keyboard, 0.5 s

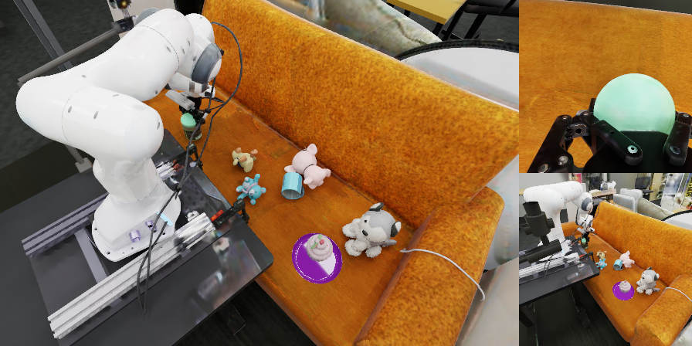R -315 992 930, -21 95 -25, -75 1 66, 86. Camera 1056, 0 83 56, 100 0 0

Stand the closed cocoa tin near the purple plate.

> r1 w1 x42
